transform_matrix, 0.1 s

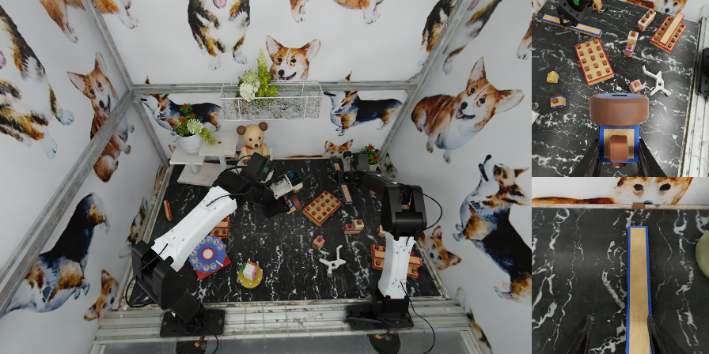R 571 -307 64, 67 8 -74, 7 -100 -4, 52. L 276 -1 274, 18 -65 -74, -95 -30 4, 31. Camera -130 71 884, 65 -2 -76, -3 -100 0
right matrix: 0.738 0.071 0.671 0.571 0.024 -0.997 0.078 -0.307 0.675 -0.042 -0.737 0.064; gripper: 0.052
left matrix: 0.251 -0.952 0.175 0.276 -0.699 -0.304 -0.648 -0.001 0.670 0.040 -0.741 0.274; gripper: 0.031

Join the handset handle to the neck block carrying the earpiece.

right matrix: 0.708 0.029 0.706 0.588 0.012 -1.000 0.028 -0.325 0.706 -0.011 -0.708 0.053; gripper: 0.051
left matrix: 0.251 -0.952 0.176 0.276 -0.698 -0.304 -0.648 -0.001 0.670 0.040 -0.741 0.274; gripper: 0.000
